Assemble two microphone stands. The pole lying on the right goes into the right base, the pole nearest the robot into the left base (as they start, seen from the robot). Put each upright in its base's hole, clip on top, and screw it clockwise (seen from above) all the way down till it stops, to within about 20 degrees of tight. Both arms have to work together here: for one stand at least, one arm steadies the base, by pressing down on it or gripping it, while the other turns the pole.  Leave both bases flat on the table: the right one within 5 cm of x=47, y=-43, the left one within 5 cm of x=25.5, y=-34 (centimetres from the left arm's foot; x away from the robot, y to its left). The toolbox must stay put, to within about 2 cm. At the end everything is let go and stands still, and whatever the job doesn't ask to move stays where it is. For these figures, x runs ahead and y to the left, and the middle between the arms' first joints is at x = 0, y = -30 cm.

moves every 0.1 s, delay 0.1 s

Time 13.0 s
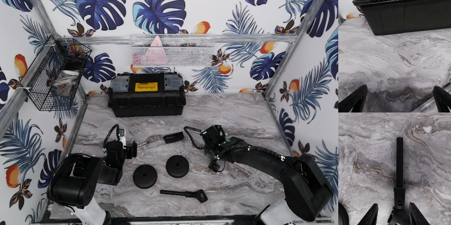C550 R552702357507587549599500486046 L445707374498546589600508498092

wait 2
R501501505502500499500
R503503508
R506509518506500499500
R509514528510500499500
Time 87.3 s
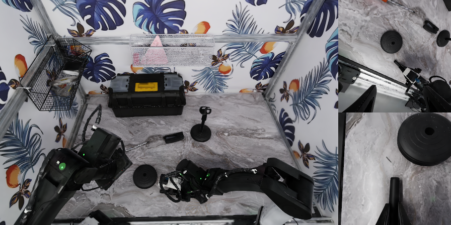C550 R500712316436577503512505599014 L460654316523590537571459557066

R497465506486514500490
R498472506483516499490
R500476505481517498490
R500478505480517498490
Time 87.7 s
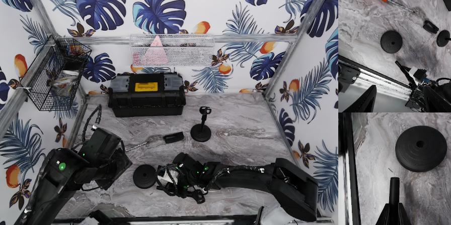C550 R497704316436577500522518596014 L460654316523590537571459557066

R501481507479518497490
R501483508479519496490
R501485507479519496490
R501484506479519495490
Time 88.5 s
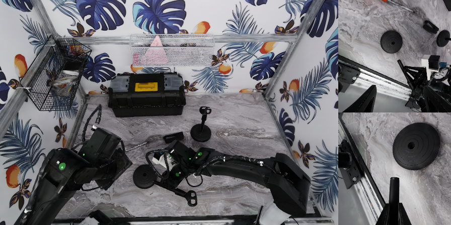C550 R493695318440579489553549569014 L460654316523590537571459557066

R500487508479520494490
R498488508479520494490
R497490509479519494490
R496492510479519493490
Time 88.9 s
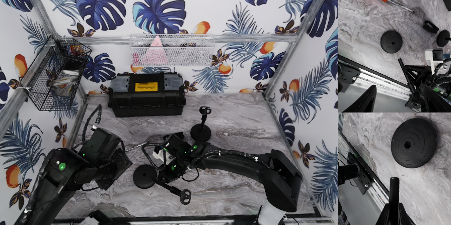C550 R491692320442580484566558548014 L460654316523590537571459557066

R496493511480519493490
R496493511480519493490
R496493510480519493490
R496493510480519493490
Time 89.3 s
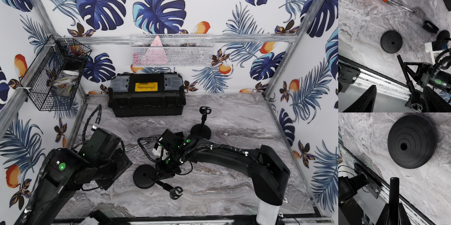C550 R487692322444580478577560523014 L460654316523590537571459557066

R496493511480519492490
R496493510480519492490
R496492511481519491490
R497492510480519491490
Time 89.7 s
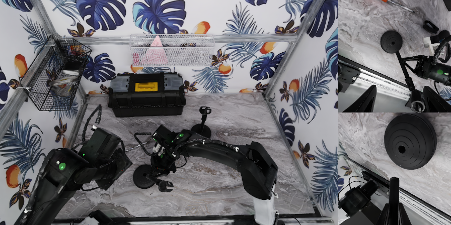C550 R483692324446579472583556498014 L460654316523590537571459557066

R497493510480519491490
R498493510480519490490
R498494509480519490490
R498493509480519490490
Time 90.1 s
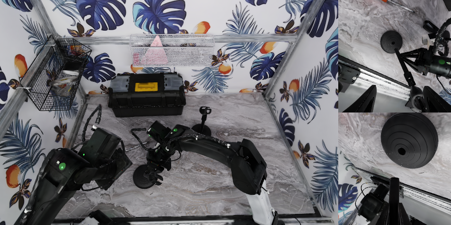C550 R479692327447578467585547474014 L460654316523590537571459557066

R498494509480519489490
R498494509480519489490
R499497509480519489490
R501499508480519488490
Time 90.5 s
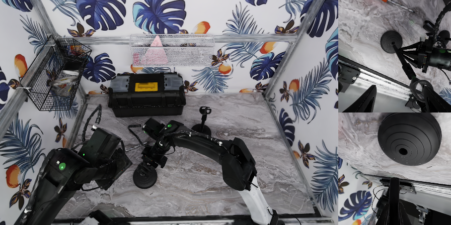C550 R474691329448577463582533453014 L460654316523590537571459557066

R502500508481517488490
R503500508482516489490
R504499506484514491490
R505499505485513491490
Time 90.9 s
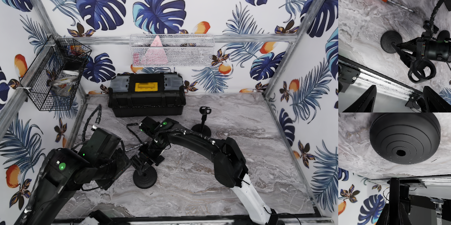C550 R471693330449575458576516437014 L460654316523590537571459557066

R504499506486512492490
R504497506490510493490
R506497505492508494490
R507496504493507495490
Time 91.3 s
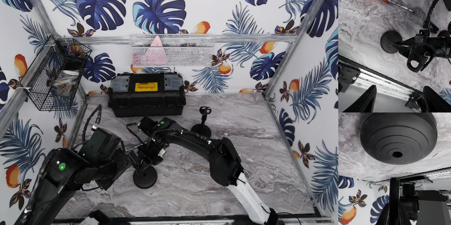C550 R470694331450574455569504428014 L460654316523590537571459557066

R507495504495505497490
R508495505496503497490
R508496505498502498490
R508496505
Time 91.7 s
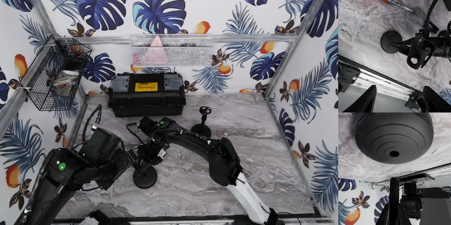C550 R470694331450573454567499426014 L460654316523590537571459557066

R509496504
R509496504
R509496504
R509496504
R509496504
R508496504
R506496502
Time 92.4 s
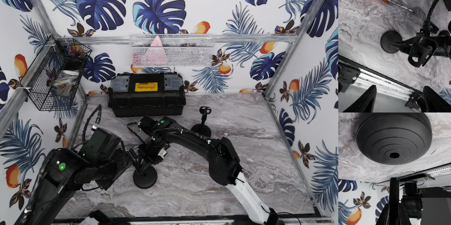C550 R471694332450573454566498425014 L460654316523590537571459557066

R503495500
R501495498
R501495498
R500495499
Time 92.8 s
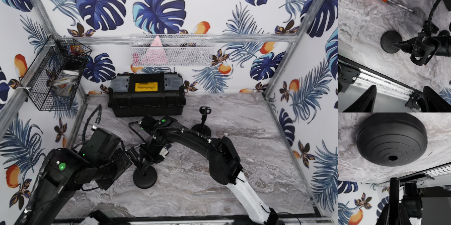C550 R472695333450574454565497424014 L460654316523590537571459557066

R500495499
R500495499
R500495499
R500495499
R500495499
R500495499
R500495499
R500495499
R500495499
R500495499
R501498500
R501500501
R503505503
R504508504
R504510505
R502507505
R500507504
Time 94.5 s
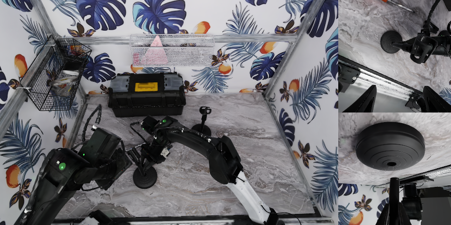C550 R473697333451574454565495424014 L460654316523590537571459557066

R500508503
R501510502
R501509502
R500507503
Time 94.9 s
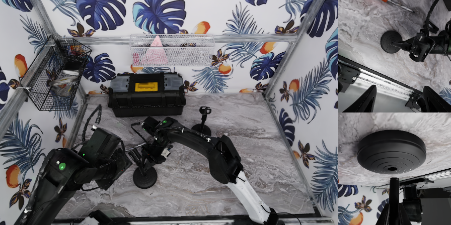C550 R473699334451574454565496424014 L460654316523590537571459557066

R499505502
R499505501
R500505501
R499504501
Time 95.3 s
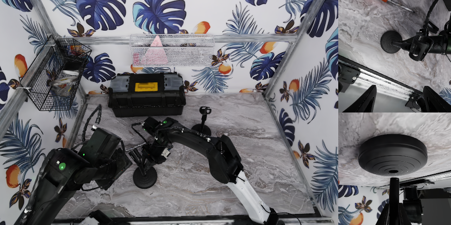C550 R473700334450574454565497424014 L460654316523590537571459557066

R500504501
R500504501
R500504500
R500504500
R500504500
R500503500
R500503500
R500502501
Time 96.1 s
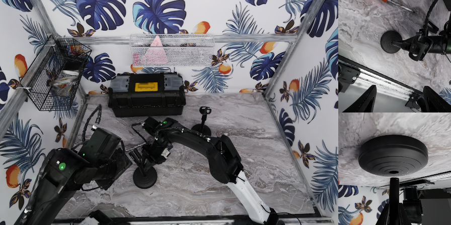C550 R473700334450574454565497424014 L460654316523590537571459557066

hold
hold
hold
R499502501
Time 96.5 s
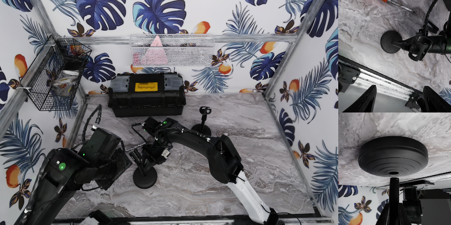C550 R473700334450574454566497425014 L460654316523590537571459557066

R499503501
R499505501
R500507501
R500510501
R501512500
R500513501
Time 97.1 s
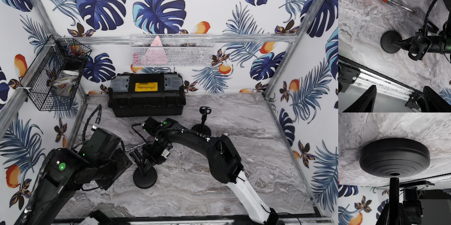C550 R473701335450573454566498425014 L460654316523590537571459557066

R500513500
R500511501
R501510500
R500508500
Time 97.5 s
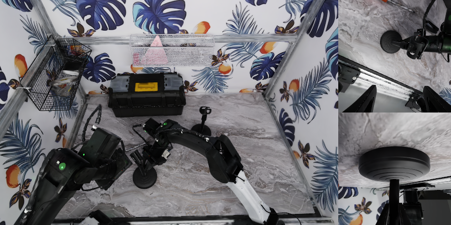C550 R474703335450573454566498425014 L460654316523590537571459557066

R500507500
R500506500
R500507500
R500507500
R500507500
R500507500
R500507500
R500507500
R500507500
R500507500
R500506500
R500506500
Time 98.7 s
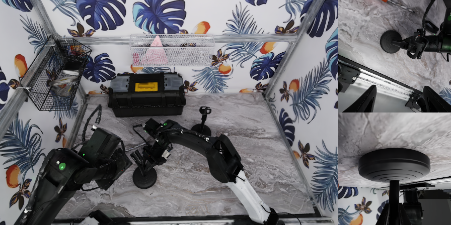C550 R473703335449573454566498425014 L460654316523590537571459557066

R500506500
R500506500
R500506500
R500506500
R500506500
R501506500
R501506501
R502505501
R502505501 L501502504498500501500
R502505501 L503503508496500502500
R501505501 L508506519492500505500
R501506501 L512508529489501507500
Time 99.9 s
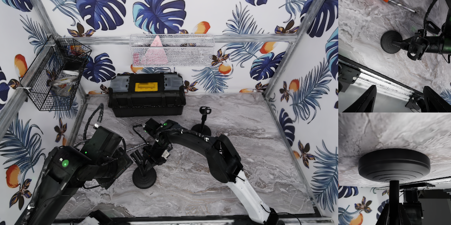C550 R473703335449572454566498425014 L461655317521591535571461559066

R501505501 L515511535486502509500
R502505501 L515514535484502510500
R502505501 L510510522488503507500
R502505501 L506513515488503507500
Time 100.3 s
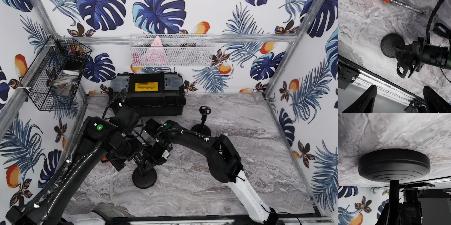C550 R473703335449572453566498425014 L466660331511598519573479565066

R501505501 L504516510487502507500
R501505501 L503514508488502507500
R502505501 L502520504489502506500
R502505501 L499518499491502505500
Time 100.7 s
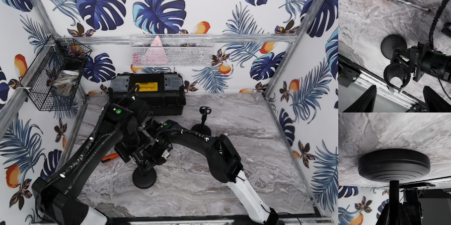C550 R473704335449572453566498425014 L469666336505600508575491566066

R502505501 L499517498492502504500
R501505501 L498516498493502504500
R501505501 L497517496493501503493
R501505501 L497515496495501502493
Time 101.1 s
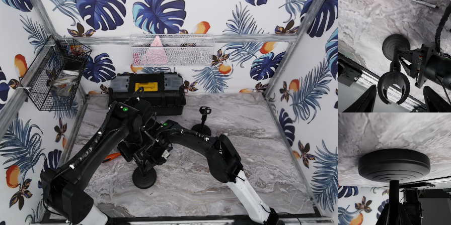C550 R473704335449572453566498425014 L469670337502600502575497566065

R502505501 L498515496496501502500
R502505502 L498514497496501501500
R502505501 L499513498497501501500
R501505501 L499513497497501501500
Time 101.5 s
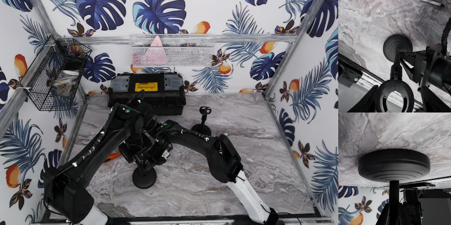C550 R473704335449572453566498425014 L469673337501600501575499566060

R501505501 L499513497497501501500
R502505501 L498510497497502501500
R502505502 L498506497497502501500
R501505501 L498504496497501501500
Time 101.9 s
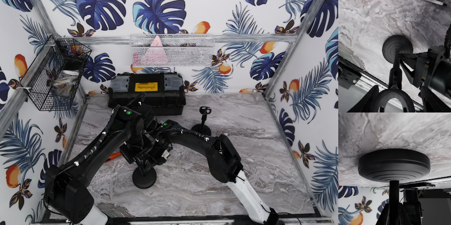C550 R473704335449572453566498425014 L469676338501600501575499566060

R501505501 L498504496497501501500
R501505501 L498504495497501501500
R502505502 L498504495496501501500
R502505501 L497505495496501501500
R502505501 L497504495496501501500
R501505501 L497504495496501501500
R502505501 L498504495496501502500
R501505501 L498504495497501501500
R502505501 L498504495497501501500
R502505501 L498504495497501501500
R502505501 L498504495497501501500
R502505501 L498504495497501501500
R502505501 L497504494496501501500
R502505502 L497504494496501502500
R502505501 L497504494496501502500
R501505501 L498504495497501501500
R501505501 L498504495497501501500
R502505501 L498504495497501501500
R502505502 L497504494496501502500
R502505502 L497504494496501502500
R502505501 L497504494496501502500
R501505501 L498504495497501501500
R501505501 L498504495497501501460
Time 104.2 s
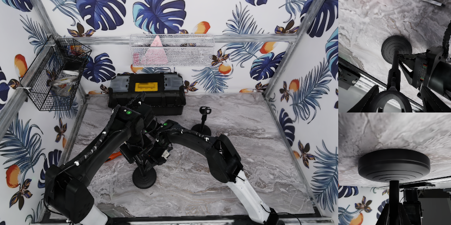C550 R473704335449572453566498425014 L469676338501600501575499566060

R502505502 L498504495497501501460
R502505502 L499503497498501501460
R502505502 L502503499499501499467
R502505502 L502503499499501499466
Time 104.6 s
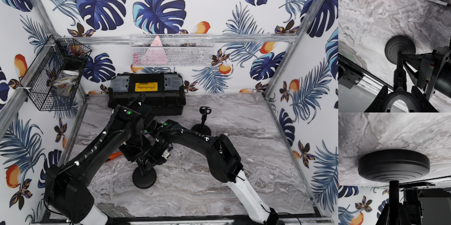C550 R473704335448571453565498424014 L468676337499600499575502566034

R501505502 L502503499498501499466
R501505501 L502503499
R502505502 L502503499
R502505502 L502503499
R501505502 L502503499
R502505502 L502503499
R501505502 L501503499
R501505502 L501503499
R501505502 L502503499
R502505502 L501503499
R502504502 L502503499
R501505502501500498504 L501502500
R501505502 L501502500499500501490
R502504502501500498514 L501502500
R502504502502500498514 L501502500
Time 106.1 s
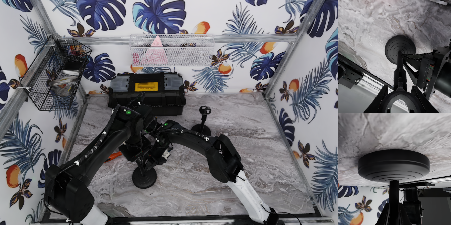C550 R473704335448572453565498424016 L468676337499600499575502566034

R505501505505498500522 L500502501
R508491506507497504512 L500502501
R511482509512494509507 L500502500
R513475511516492512500 L500502500
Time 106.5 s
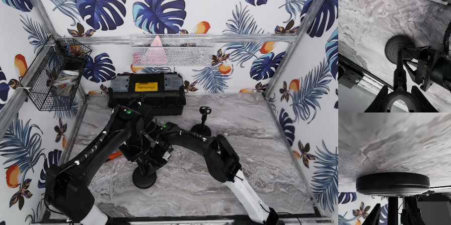C550 R475710335451574454567498426039 L468676337499600499575502566034

R500500500500500500500 L500500500500500500490
R500500500500500500500
R495498501498502499500
R499497501
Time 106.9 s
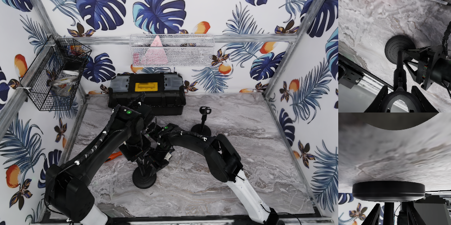C550 R476711335452574454569500427039 L468676337499600499576502565034

R499497501
R499497501
R498497500
R498497500
R499497500
R499497500
R499497500
R499497500
R499497500
R499497500
R499497500
R499497500
R498495500500500501461
R498493500500500501461
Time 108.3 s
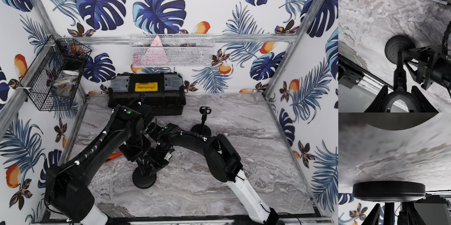C550 R476711335452574454569500427029 L468676337499600499576502565034

R498488501501500502483
R497483502502500503500
R499477504504500505500
R500471507505499506500
R503467509508497508514
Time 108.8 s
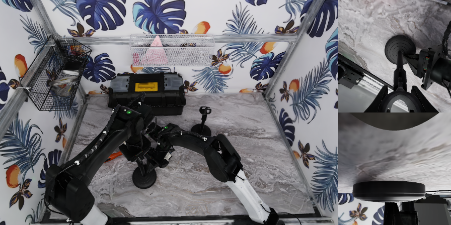C550 R476711335452574454569500427000 L468676337499600499576502565034

R506463512510496510507
R507462512513495511520
R507461511514495512513
R504462507516494513522
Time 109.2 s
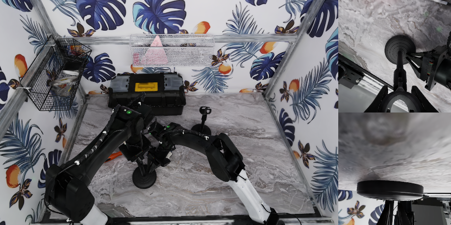C550 R478711337450575456571506430017 L468676337499600499576502565034

R502463505517493514513
R500465504518492515500
R499465505519492516500
R499466505521492516490
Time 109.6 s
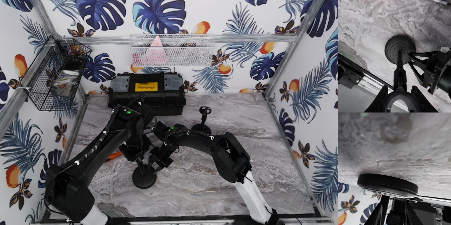C550 R481710337447575460575519437035 L468676337499600499576502565034

R498465506521492516490
R497464507522492517486
R495464507522491517492
R495465506523491517487
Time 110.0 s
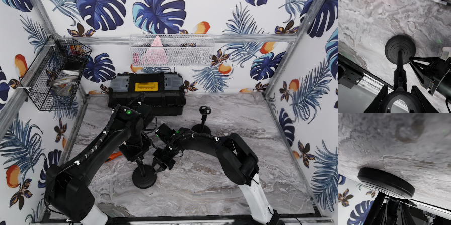C550 R483710336443575466577535446019 L468676337499600499576502565034

R493466506523491516491
R491466506523492516493
R489466507523492517500
R488466507523492517496
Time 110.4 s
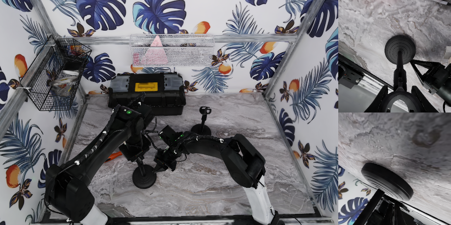C550 R484710336438574473577549459002 L468676337499600499576502565034

R486466506524491517500
R484466505524491517500
R483465504525491517500
R483464504525491517500
